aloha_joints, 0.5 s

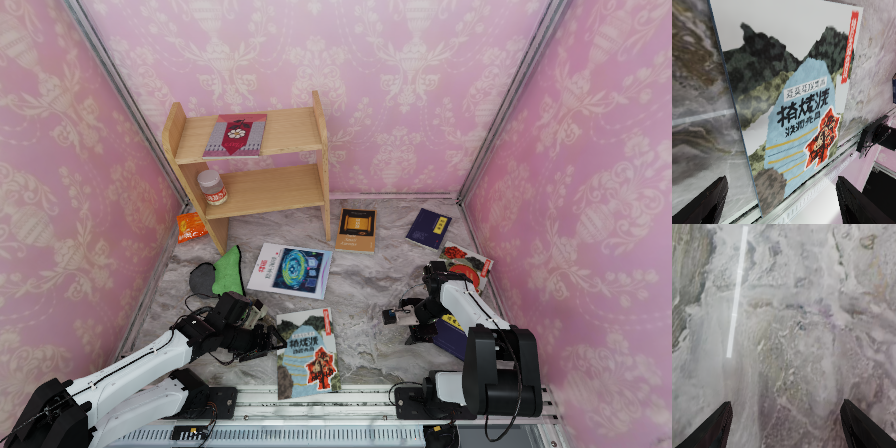R joints -2 78 41 -58 -23 -102, 178 -249 49, -7 39 -92, 99 15 -1, 73. L joints -33 56 23 -31 32 -45, 122 118 57, 2 -64 -77, 7 -76 64, 80. Camera -123 -57 885, 64 0 -77, 0 -100 0
[-0.578, 0.979, 0.402, -0.545, 0.554, -0.780, 0.88, -0.035, 1.353, 0.719, -1.019, -0.401, -1.778, 0.80]

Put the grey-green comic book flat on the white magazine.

[-0.578, 0.979, 0.402, -0.545, 0.554, -0.780, 0.88, -0.042, 1.375, 0.678, -0.964, -0.431, -1.784, 0.79]
